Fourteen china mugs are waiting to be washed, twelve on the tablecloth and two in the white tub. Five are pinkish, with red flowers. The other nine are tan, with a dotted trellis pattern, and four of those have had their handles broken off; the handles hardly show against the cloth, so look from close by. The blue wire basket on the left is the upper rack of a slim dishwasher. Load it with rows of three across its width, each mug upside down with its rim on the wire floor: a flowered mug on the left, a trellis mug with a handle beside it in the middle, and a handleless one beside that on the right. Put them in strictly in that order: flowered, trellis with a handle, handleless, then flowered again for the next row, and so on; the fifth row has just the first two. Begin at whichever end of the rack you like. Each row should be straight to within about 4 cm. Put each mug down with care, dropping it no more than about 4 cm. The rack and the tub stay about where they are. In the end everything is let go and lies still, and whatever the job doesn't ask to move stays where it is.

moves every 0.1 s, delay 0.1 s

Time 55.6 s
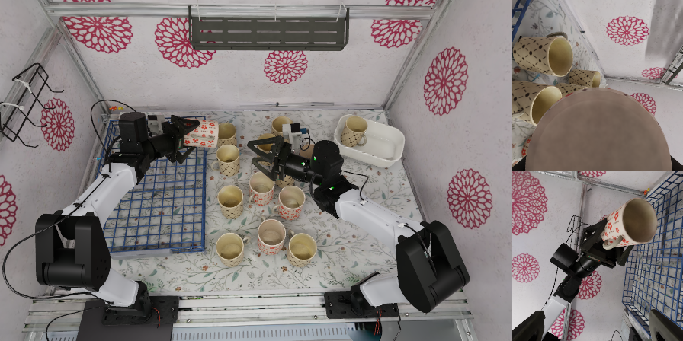C558 R495657363408503539510598516091 L456671390568538563528407526081

R502545487500492482500 L478500506503507517490
R502546486501491482500 L474501509503506518490
R502547484501491481500 L472503510502506519490
R502545485500492482500 L474501509502506518490
R502543484501491482500 L472501510502505519490
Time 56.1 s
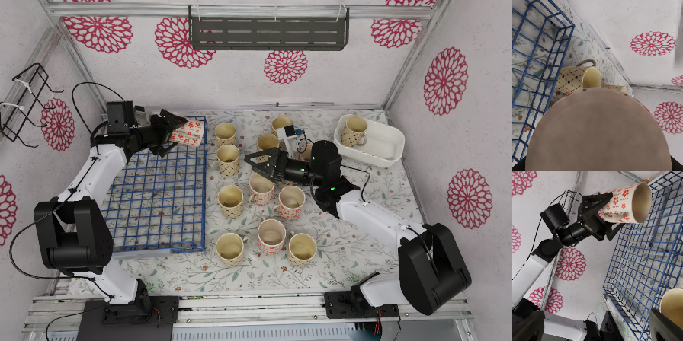C558 R494661357405511529520592534091 L441676397557555561550418528081

R501543483502490482500 L471502510502505519490
R501541483501491482500 L474501510502505518490
R500538482502490482500 L471501512502504518490
R500535481503490482500 L470502513501504519490
R500532483503490483500 L473500512501504518490
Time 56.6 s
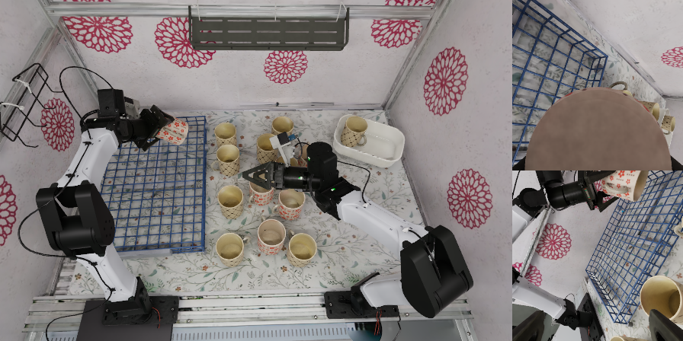C558 R493667351404521520528583549091 L427681404542569559567433531081

R501532481503490483500 L471500513501504518490
R501534480503489482500 L469501513501504519490
R502533481502490483500 L471500513501504517490
R502533480503489483500 L469500514501503518490
R503534479503489482500 L468501515500503519490
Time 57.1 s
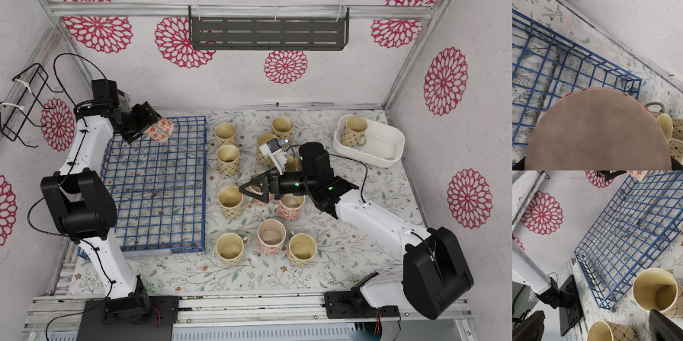C558 R491671346405530511530570565091 L414685411524578557581451533081

R504533480502490482500 L471499514501503518490
R504533479502490482500 L469500515501503518490
R505535480503491481500 L467502515500503519490
R506535481502492481500 L469500516500502518490
R507535482502492481500 L469506514501502517490
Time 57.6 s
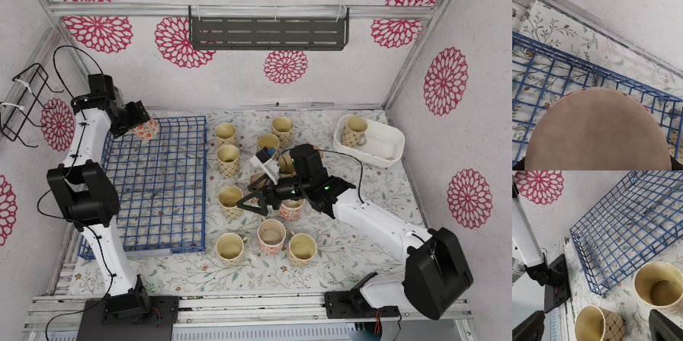C558 R489674339408539503526556579091 L400690418505583555589471535081

R508534483502493480500 L469512511500502515490
R508535482503493480500 L468515512501503515490
R509533486500495482500 L475508513503503512490
R510534485500495481500 L476507516504503511490
R510534485501494481500 L476506518505503512490
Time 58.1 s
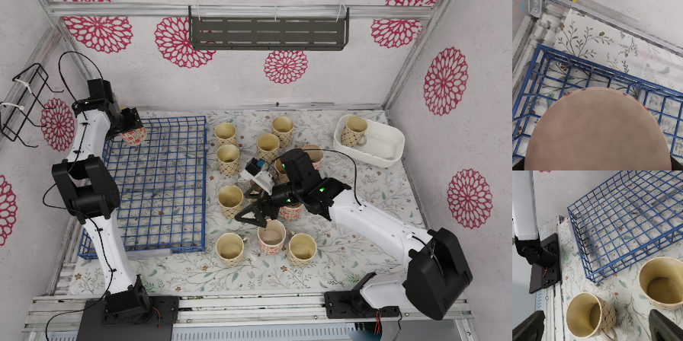C558 R488677334413548499522541588091 L388701420491586549592488536081

R509534482502493480500 L475509520506503512490
R509537479505491478500 L480509517506502510490
R510539477507490475500 L486507513506502507490
R510540475509488474500 L493498510506503504490
R512540476509488473500 L499498507504503502490
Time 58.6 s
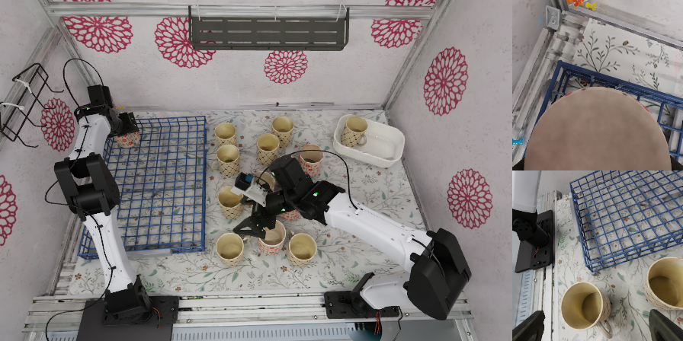C558 R486681327419558497513524596091 L380708424483584551593498536081

R515539483505492476500 L501496505503503501490
R517539486503494477500 L502496504503503501490
R517539488502496477500 L502496504503503501490
R516537486501496478500 L502496504503502501490
R516535487500496479500 L503496503
